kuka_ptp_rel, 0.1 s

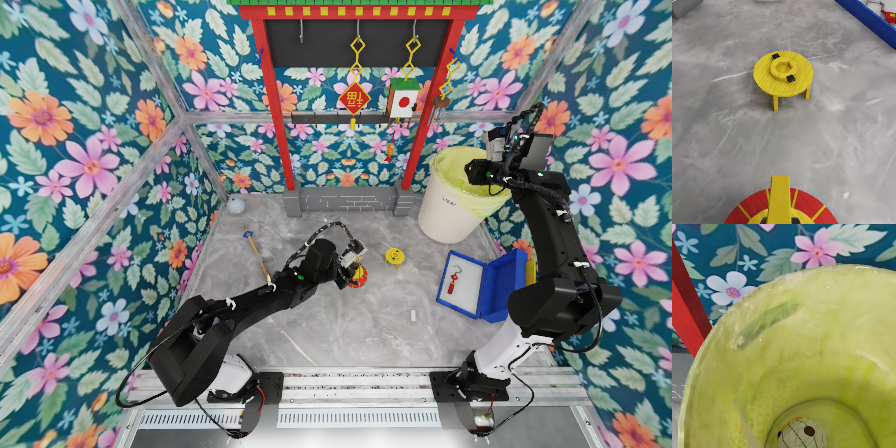R joints -10 103 114 -40 -12 -6, 523 -361 354, 87 4 -50, 5 -100 1, 37. L joints -39 87 48 9 18 11, 307 -7 144, 44 -74 -50, -86 -51 0, 5. Camera -46 62 799, 62 0 -78, 0 -100 0

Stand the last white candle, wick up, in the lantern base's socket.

R: PTP_REL {A1 2.23, A2 -2.78, A3 -1.10, A4 -4.78, A5 3.16, A6 1.50}
R: GRIP(38.3)
L: GRIP(0.0)
